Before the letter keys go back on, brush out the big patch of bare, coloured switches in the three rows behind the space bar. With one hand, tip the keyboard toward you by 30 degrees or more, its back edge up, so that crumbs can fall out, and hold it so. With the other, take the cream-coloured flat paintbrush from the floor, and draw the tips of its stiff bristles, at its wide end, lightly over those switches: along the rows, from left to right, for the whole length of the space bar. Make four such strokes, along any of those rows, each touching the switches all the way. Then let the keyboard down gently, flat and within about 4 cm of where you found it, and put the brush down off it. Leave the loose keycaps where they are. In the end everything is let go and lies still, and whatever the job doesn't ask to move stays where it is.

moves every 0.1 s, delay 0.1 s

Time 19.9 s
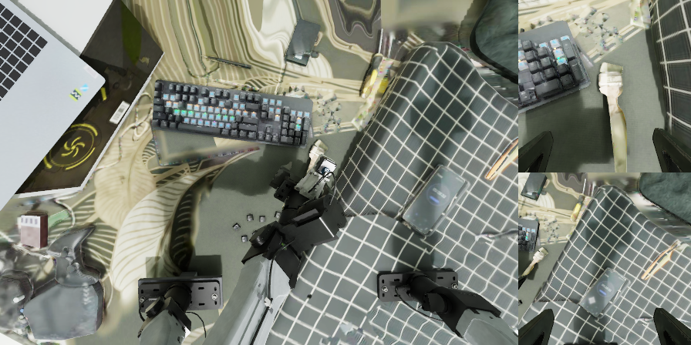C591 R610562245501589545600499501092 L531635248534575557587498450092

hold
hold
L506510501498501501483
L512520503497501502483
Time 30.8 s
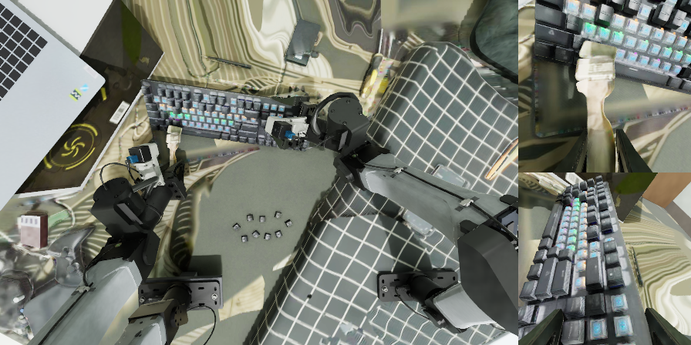C591 R508633285418539543524456586075 L449639256517571568597477501026

R497501497506498497490 L499487513505502499490
R497501497506498497490 L498487513505502499490
R497501497506498497490 L498487513505502499490
R497501497506498497490 L498486513505502499490
R497501497506498497490 L499486513505502499490
R497501497506498497490 L499486513505502499490
R497500497506498497490 L499487513505502499490
R497501497506498497490 L498487513505502499490
R498500499503499498490 L496485515506505500490
R500499500500500500490 L495483517506507500490
L495484516506508501490
L498485516505506501490
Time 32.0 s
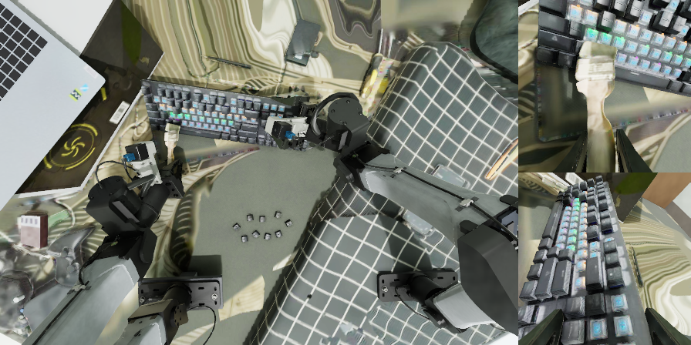C591 R508633285418539543524456586075 L448638257518570569597476499026

L499487517504504501490
L499487517504502501490
L500487517504502501490
L499488516503502501490
